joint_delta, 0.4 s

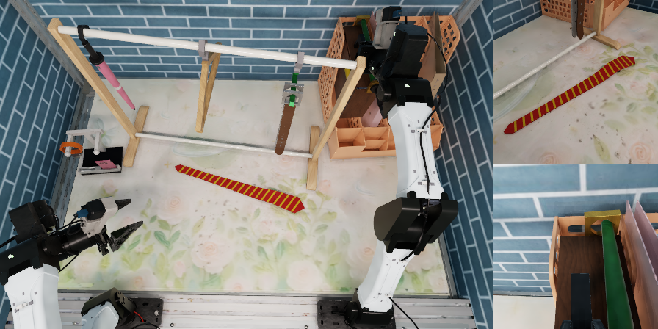R joints -1 127 130 -30 -8 1, 632 -309 319, 90 9 -43, 7 -100 -7, 12. L joints 29 56 46 -64 68 72, 216 246 230, 54 -76 -35, -82 -58 0, 60. Camera 53 -17 922, 38 0 -92, 1 -100 0

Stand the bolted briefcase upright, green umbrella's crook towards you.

R502459346635503508488 L500500500500500500499
